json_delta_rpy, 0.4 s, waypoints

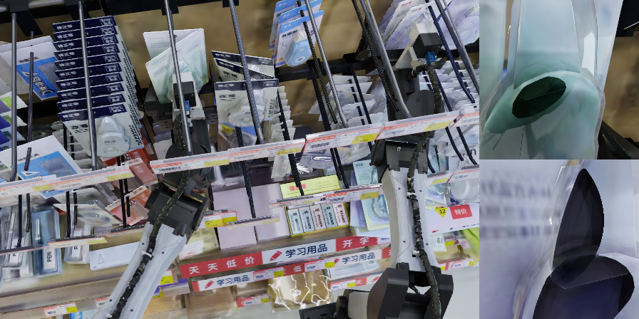R 457 -344 457, 94 -9 33, -7 -99 -7, 90. L 438 29 436, 98 -5 18, -5 -100 -2, 92. Camera 1 21 1140, 35 -7 -93, -20 -98 0

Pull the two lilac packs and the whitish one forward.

{"right": {"position": {"x": 0.3, "y": -0.8, "z": -0.4}, "rotation": {"roll": 0.3, "pitch": 0.7, "yaw": -0.3}, "grip": 0.90}, "left": {"position": {"x": 0.6, "y": 0.3, "z": -0.4}, "rotation": {"roll": 0.0, "pitch": 0.1, "yaw": 0.4}, "grip": 0.92}}
